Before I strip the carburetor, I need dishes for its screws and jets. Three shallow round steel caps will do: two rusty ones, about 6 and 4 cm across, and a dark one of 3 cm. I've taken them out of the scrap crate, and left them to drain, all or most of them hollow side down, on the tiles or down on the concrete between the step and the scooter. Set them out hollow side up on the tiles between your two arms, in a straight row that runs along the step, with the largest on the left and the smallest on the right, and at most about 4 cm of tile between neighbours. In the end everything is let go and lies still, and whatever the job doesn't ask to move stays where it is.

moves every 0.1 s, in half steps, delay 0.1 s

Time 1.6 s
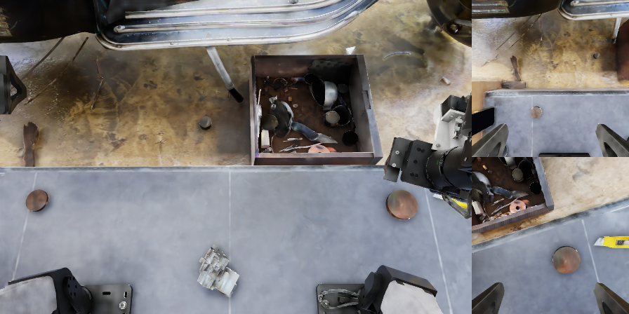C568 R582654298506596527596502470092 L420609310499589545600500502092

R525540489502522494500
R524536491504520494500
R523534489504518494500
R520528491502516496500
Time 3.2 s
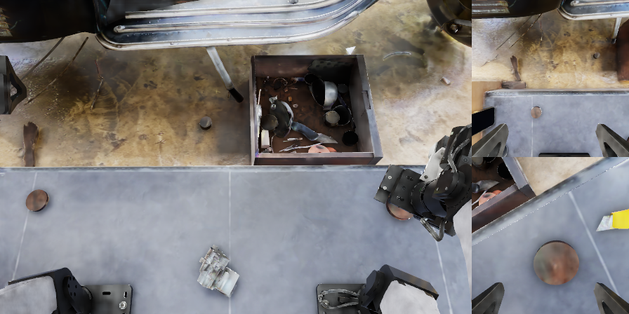C568 R586670293510597523589501455092 L420609310499589545600500502092

R510500494500506496500
R510500496500506496500
R510498496500504496500
R508498496
R506498498
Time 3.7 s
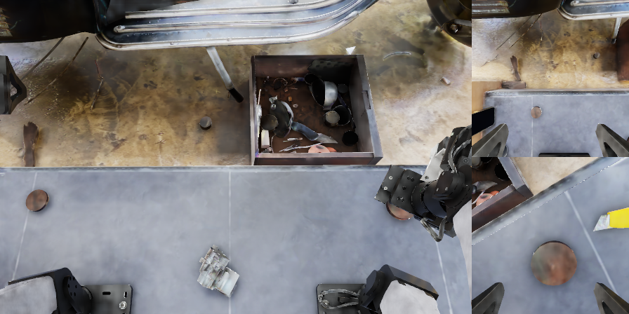C568 R587670292512597522589500454092 L420609310499589545600500502092

hold
hold
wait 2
R502506502
R504514504
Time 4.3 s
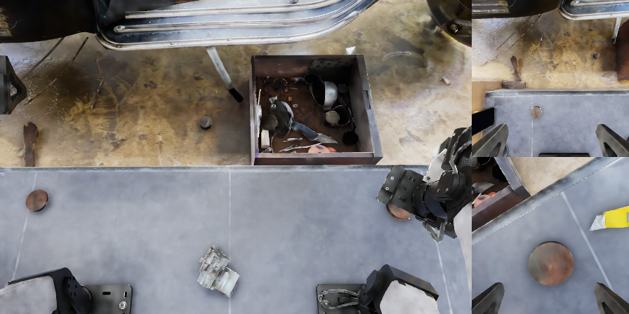C568 R588670292513597522588499453092 L420609310499589545600500502092

R508526506
R508534508
R506528508
R504524510
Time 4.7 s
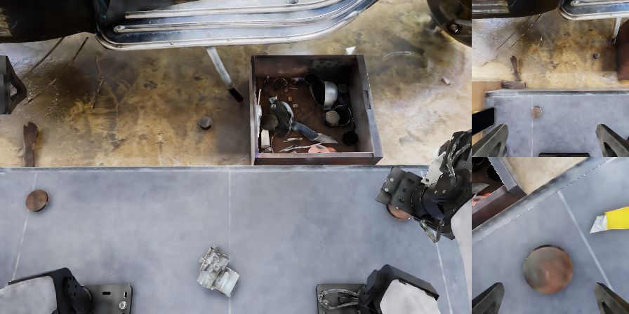C568 R589674292513597522587499451092 L420609310499589545600500502092

R502520510
R500520506
R498520504
R498520504
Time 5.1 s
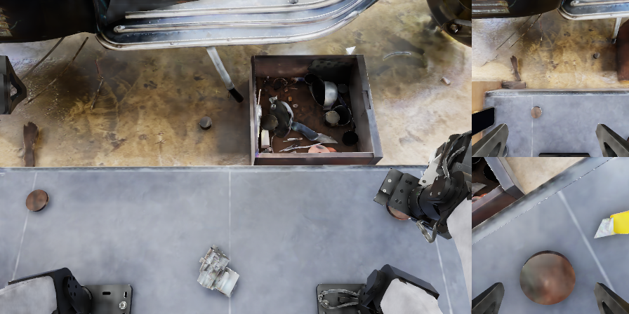C568 R589676293513596523587499452092 L420609310499589545600500502092

R498518504
R498516502
R498514504
R498514502
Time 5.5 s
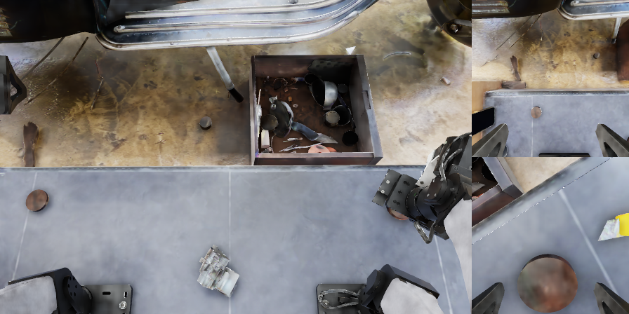C568 R589678293514596523587499452092 L420609310499589545600500502092

R498514502
R498510500
R498508500
R496508500
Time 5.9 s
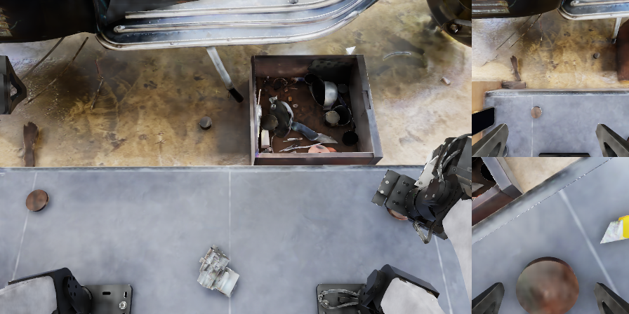C568 R589679294514596523587499452092 L420609310499589545600500502092

R496508500
R496508498
R496506498
R496502500
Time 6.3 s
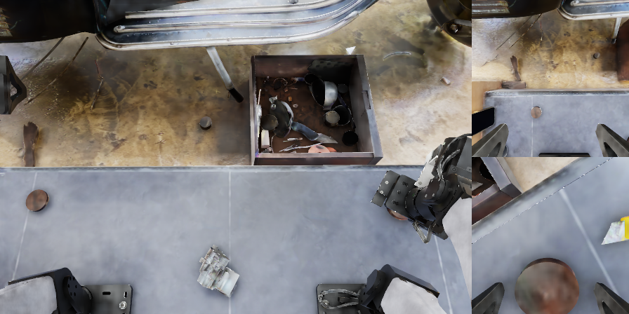C568 R589680293513596523588499452092 L420609310499589545600500502092

hold
hold
hold
R498500502500500502460
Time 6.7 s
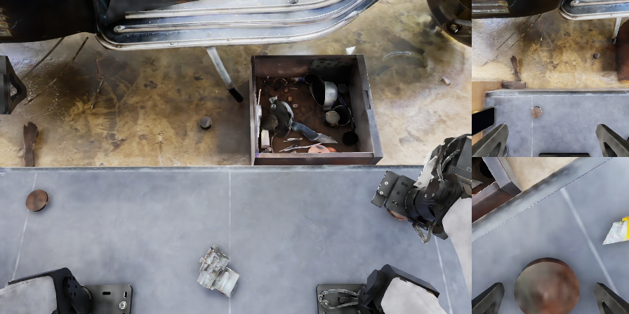C568 R589680293513597522588499453092 L420609310499589545600500502092

R498500502500500502460
R498500500500500500478
R500500498500500500492
R500500498500500500492
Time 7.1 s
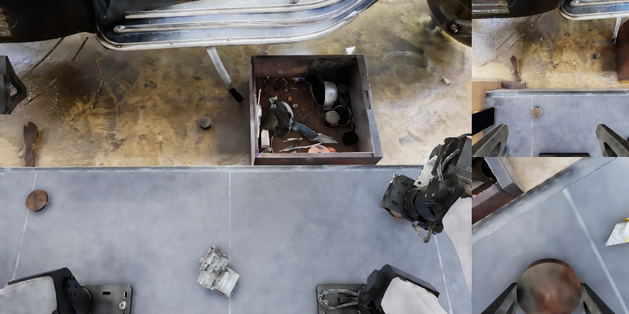C568 R589680294513597523588500453060 L420609310499589545600500502092

R500500498498500500492
R498486498500500504490 L508502500502504498500
R498472498500498506490 L514506501506508496500
R486446501501496518490 L534514500513518489500
R474420507505492526490 L554514498523528483500
R447414516510488537490 L570508499531536479500
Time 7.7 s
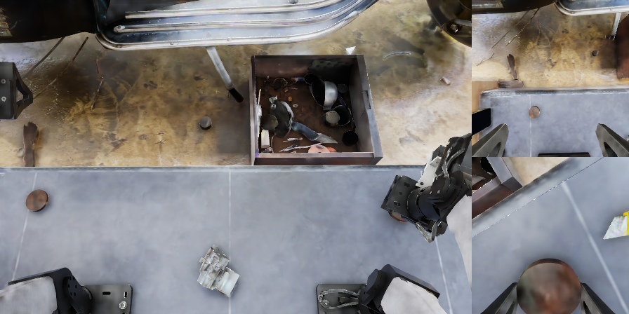C568 R588677293509597521588502453060 L422613309503590544600498499092

R421424514512484543490 L578502504537540478500
R428452503506486538490 L564494511533534481500
R418458500504486540490 L565494515533534481500
R410454508508486542490 L569496515533536479500
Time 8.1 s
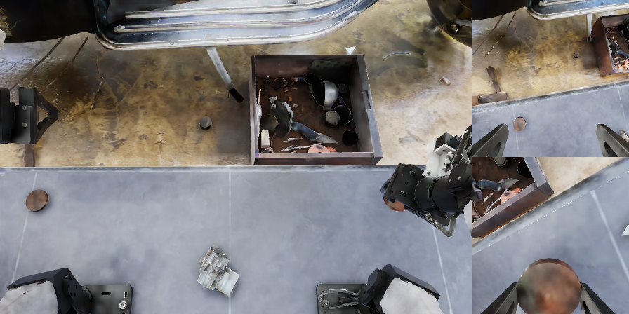C568 R582669295492596525589518458060 L430617308517584552598489485092

R423454515510488537490 L562496511529532481500
R417450516510490541490 L566492507531534479500
R411446518512490545490 L570492509535538478500
R423450516510492539490 L562494505531534481500
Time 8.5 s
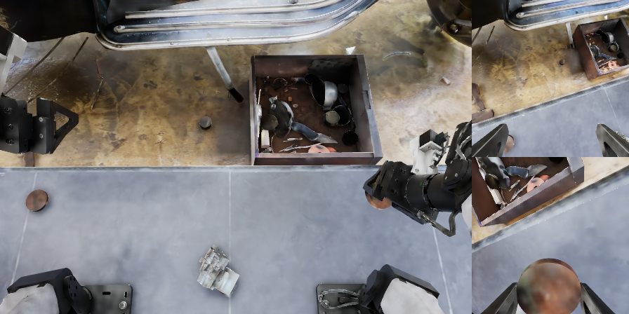C568 R570666296473593526587535466060 L438621308533576557594483470092

R417448516510492543490 L566492505533536481500
R411444516510490547490 L572490505537538480500
R421448514508492540490 L564490503531534481500
R417446516508492544490 L566488503533534479500
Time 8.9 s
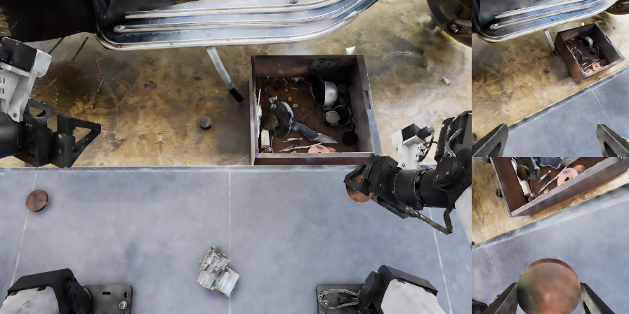C568 R559662298456586527582550472060 L446625307546567558587479455092

R411442518508490548490 L570486505537538478500
R423446518508492542490 L562488501531532479500
R419444520510492545490 L564486501533534479500
R413440526514492549490 L568484501537538478500
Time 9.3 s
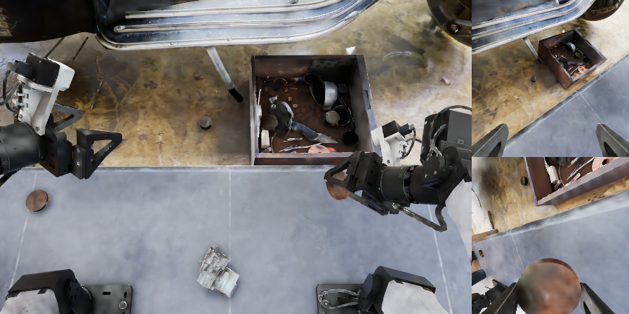C568 R550659298443579524574562474060 L453627308557558558580477444092

R425446525512492543490 L560484499531532479500
R419446522512490547490 L562484497533534477500
R413448520510490550490 L566480497537536476500
R423456515508490544490 L558482495531532477500
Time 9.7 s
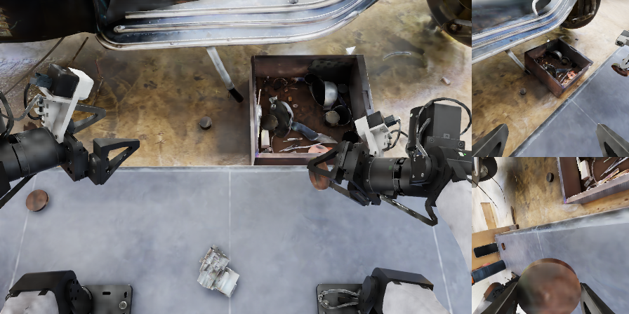C568 R538654301428565525563576481060 L461631308571546554568478430092

R419450514508490546490 L560480495531534477500
R415444520510488550490 L564478495535536476500
R425448515510488545490 L556484493527532477500
R423442516510488548490 L558490493527532475500
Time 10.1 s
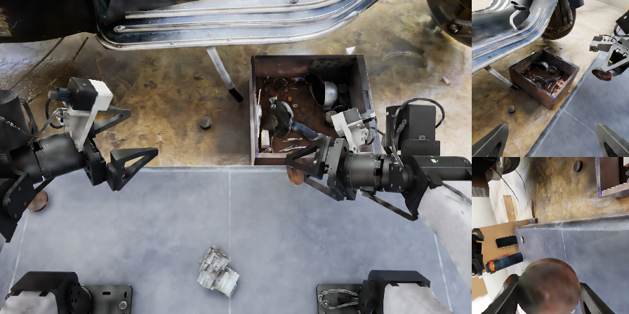C568 R528652302417552522549586485060 L469634307581534547555481419092

R417436520512488551490 L562484493531536473500
R427440517512486545490 L554484490527532477500
R425434517514486547490 L554482490529532477500
R427428521516486547490 L552474490533532477500
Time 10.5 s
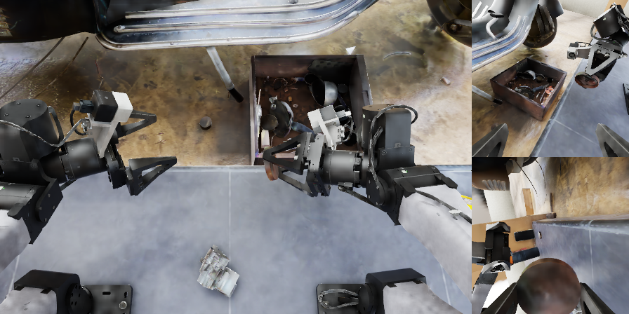C568 R518649304409537520535593486060 L476636308589523539543484411092

R429432513516484545490 L553482486531532479500
R437430511518486541490 L545480486529528481500
R447428512520488539490 L539474486529526481500
R456432506521488533490 L531474485525522483500
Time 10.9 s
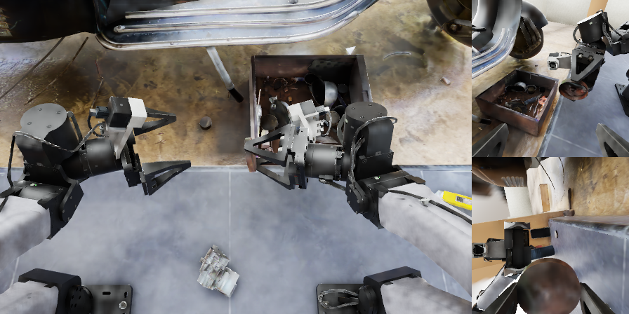C568 R509646306404522517520597488060 L483638308595513530531489406092

R464438502519488529490 L527478483521520487500
R468440499519490525490 L523478483519518489500
R472448497517490523490 L521482483516516491500
R474456493515490519490 L519488483512514491500
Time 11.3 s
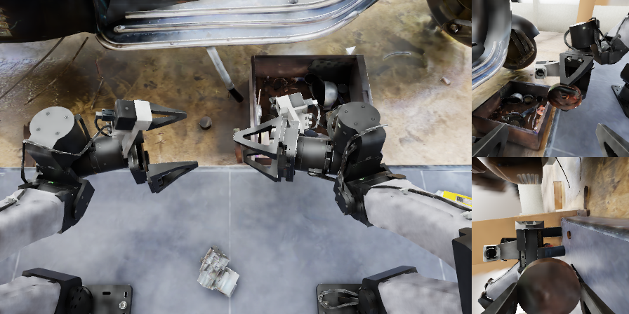C568 R504642308402512515511599491060 L487638308597506525525495403092

R478460495515490517490 L517492483510514492500
R478460493515492517490 L517492483508514492500
R482462493513492515490 L513492483506512494500
R484464493513492513490 L513492483506512494500
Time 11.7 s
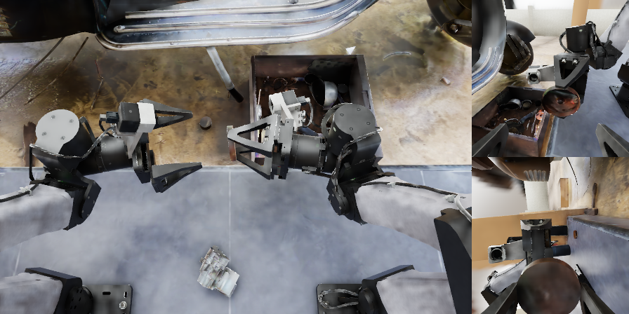C568 R502641308401508514506599492060 L488638308598503522522497402092

R486466493513494513490 L511492482506510494500
R488470493514494511490 L509496484502510496500
R490470494512494509490 L507496484502508498500
R492472494512496507490 L507496486500508498500
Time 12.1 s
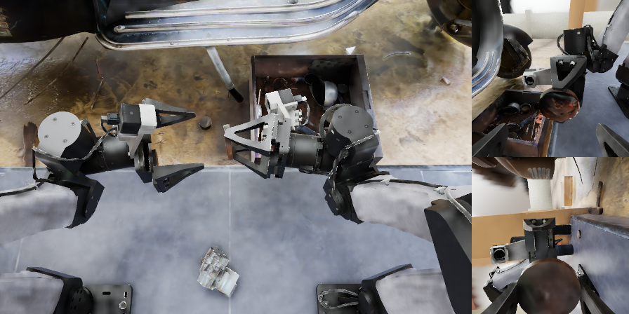C568 R501640308401505513504600493060 L489637307598501520520499402092

R492474494512496507490 L507498486500506498500
R492474494512496507490 L505498486500506498500
R494476494510496506490 L505500488
R496480496508498504490 L502502492
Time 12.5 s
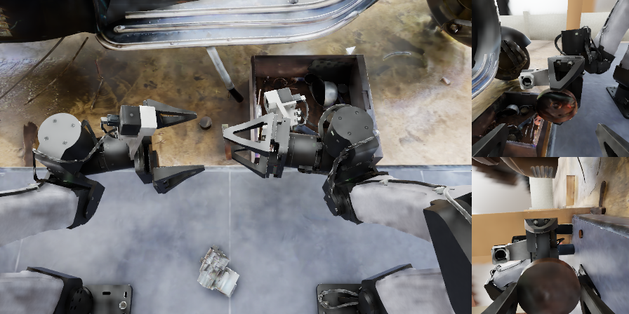C568 R500639307401503512503600495060 L490637306598500518518500402092

R498486498506498502490 L502502496
R498490498
R500492500
R500492500
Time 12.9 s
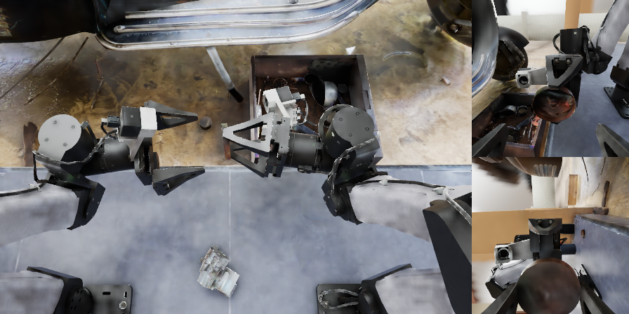C568 R500638307401502512502600496060 L490637306599500517517500401092

R500492500
R500492502
R500494502
R500496502
